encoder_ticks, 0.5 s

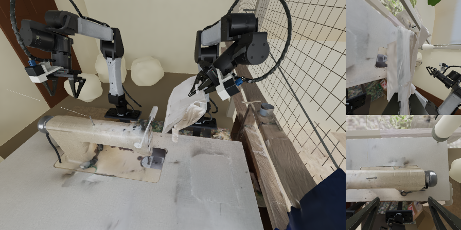R joints -13 78 99 -84 -6 -11, 277 -274 312, 46 0 -89, -1 -100 0, 93. L joints 18 83 104 -91 50 -13, 286 190 358, 45 -66 -61, 16 -61 78, 8. Camera 693 194 603, -77 -12 -63, -16 99 0
1905,2935,3176,1089,1983,1927,93,2257,2997,3236,1010,2613,1900,8

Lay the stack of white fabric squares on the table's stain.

1905,2935,3176,1089,1983,1927,93,2301,3022,3100,1130,2630,2050,0
